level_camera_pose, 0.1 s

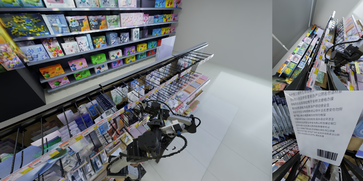R -4 670 588, -89 2 45, 45 -1 89, 93. L 126 446 328, 30 -12 95, 47 88 -4, 46. Camera 1082, 0 64 77, 100 0 0
R499668397411502545545499589093 L531612332530488595547588496046

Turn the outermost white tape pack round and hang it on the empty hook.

R494663398411495545545499589093 L531612332530488595547588496045
